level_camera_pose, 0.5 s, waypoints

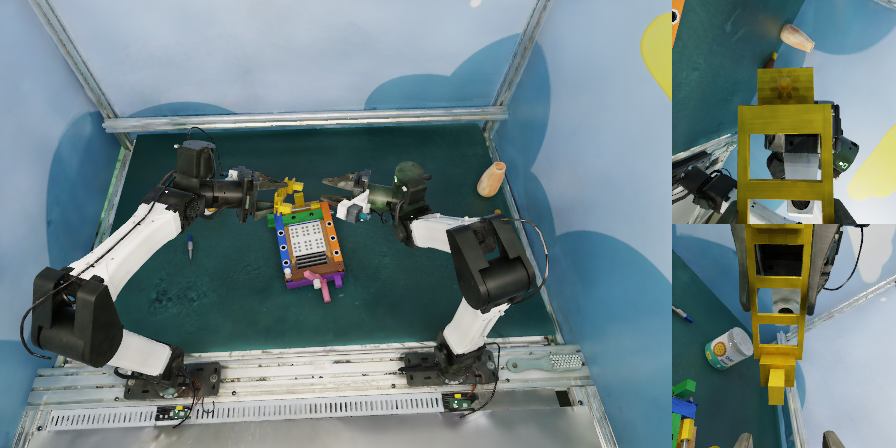R -18 709 541, -98 0 20, 10 -86 50, 35. L -117 687 509, 90 36 26, 19 -84 51, 43. Camera 946, 0 84 54, 100 0 0
R495677385402500520510414550035 L471672377590536526519416551043

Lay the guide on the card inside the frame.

R494677387402499522511413548035 L473669376593531522517414547031
